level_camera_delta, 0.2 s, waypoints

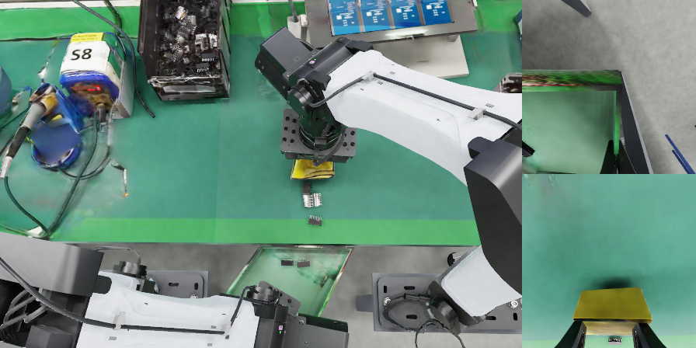R 45 667 227, -1 100 1, 100 1 -9, 42. L -34 728 -27, 0 100 3, -49 2 -87, 3. Camera 712, -6 96 28, 100 6 0

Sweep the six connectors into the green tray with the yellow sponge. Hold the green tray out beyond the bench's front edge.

R503500506502500499495 L500500500500500500497
